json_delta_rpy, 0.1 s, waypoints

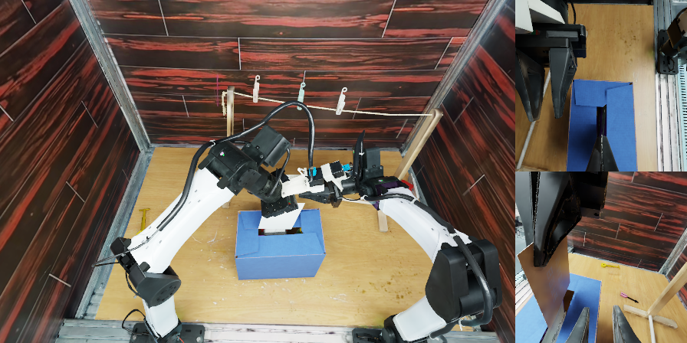R 312 -54 301, -14 99 -8, 97 15 17, 24. L 242 -23 335, 8 -60 -80, -100 -8 -4, 1. Camera -101 53 893, 63 2 -78, 3 -100 0

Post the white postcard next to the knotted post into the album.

{"right": {"rotation": {"roll": -0.3, "pitch": -0.2, "yaw": -0.4}, "grip": 0.27}, "left": {"position": {"x": 2.4, "y": -9.8, "z": -3.2}, "rotation": {"roll": -0.7, "pitch": 0.7, "yaw": -1.2}, "grip": 0.00}}
